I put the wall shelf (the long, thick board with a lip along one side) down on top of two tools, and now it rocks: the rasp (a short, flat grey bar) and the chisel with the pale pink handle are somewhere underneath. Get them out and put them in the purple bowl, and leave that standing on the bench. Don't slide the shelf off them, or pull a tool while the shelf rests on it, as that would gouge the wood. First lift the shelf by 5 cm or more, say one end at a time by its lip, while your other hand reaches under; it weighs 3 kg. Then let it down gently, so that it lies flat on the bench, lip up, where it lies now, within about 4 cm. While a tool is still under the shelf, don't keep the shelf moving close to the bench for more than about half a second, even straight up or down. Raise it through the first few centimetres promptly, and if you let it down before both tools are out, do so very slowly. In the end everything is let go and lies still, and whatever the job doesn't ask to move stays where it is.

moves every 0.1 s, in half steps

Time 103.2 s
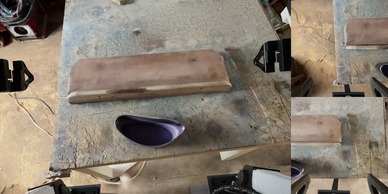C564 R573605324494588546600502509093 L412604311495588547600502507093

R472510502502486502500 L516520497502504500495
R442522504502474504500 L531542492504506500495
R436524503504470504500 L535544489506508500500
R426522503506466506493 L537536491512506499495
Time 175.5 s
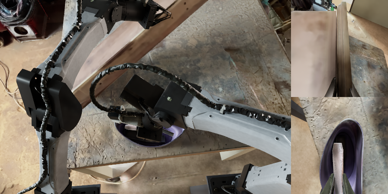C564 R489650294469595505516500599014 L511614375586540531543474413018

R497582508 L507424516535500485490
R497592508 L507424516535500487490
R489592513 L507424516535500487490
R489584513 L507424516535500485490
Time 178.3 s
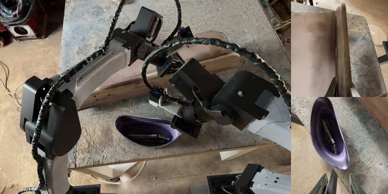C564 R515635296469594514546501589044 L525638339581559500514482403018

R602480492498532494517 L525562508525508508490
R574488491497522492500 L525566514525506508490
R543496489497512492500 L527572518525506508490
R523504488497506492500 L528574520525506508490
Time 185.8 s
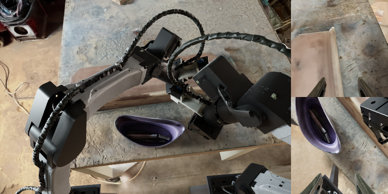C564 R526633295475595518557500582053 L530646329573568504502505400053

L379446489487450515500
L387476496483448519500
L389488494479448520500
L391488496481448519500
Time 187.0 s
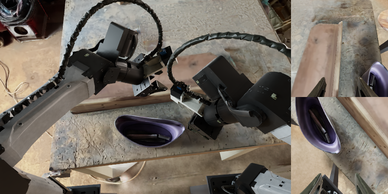C564 R526633295475595518557500582053 L506630324572567519521505402053

L436512501481460519500
L436514501481460519500
L434512501481460517500
L438512503481460517500
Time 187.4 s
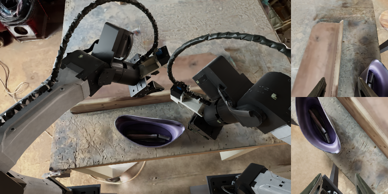C564 R526633295475595518557500582053 L503629323571567520523505403053

L444514504481462517500
L450516504481464517500
L452520504481464517500
L452520504481464517500
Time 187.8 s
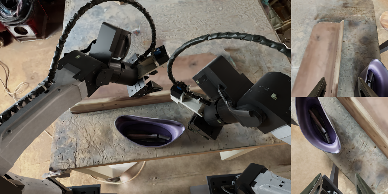C564 R526633295475595518557500582053 L502629323571567521525504403053

L452518506481464517500
L456516505483468515500
L464516507485472513500
L474514506489478511500
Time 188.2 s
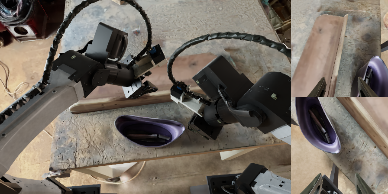C564 R526633295475595518557500582053 L498630323565572524533500406053

L484510505493484509500
L490504507496490504500
L498498506
L502496504
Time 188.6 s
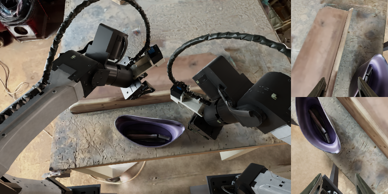C564 R526633295475595518557500582053 L496632323561575525539498408053

L504494504
L504494504
L504494504
L504494504
L504494504
L504494504
L504494502
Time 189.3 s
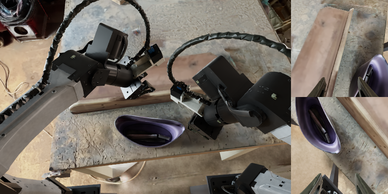C564 R526633295475595518557500582053 L496631323561575525540499408053

L504496502
hold
hold
hold
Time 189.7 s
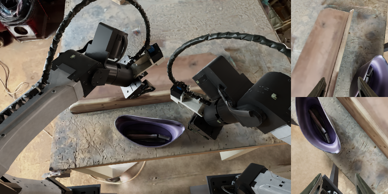C564 R526633295475595518557500582053 L496631324562574526539499408053

hold
hold
hold
hold
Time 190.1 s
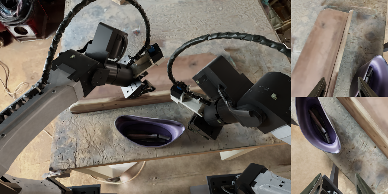C564 R526633295475595518557500582053 L496631324562574526539499408053

hold
hold
hold
hold
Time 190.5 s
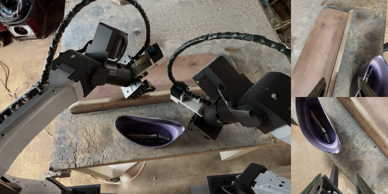C564 R526633295475595518557500582053 L496631324562574526539499408053

hold
hold
hold
hold
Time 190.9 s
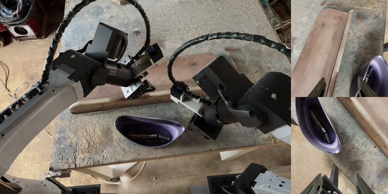C564 R526633295475595518557500582053 L496631324562574526539499408053

done
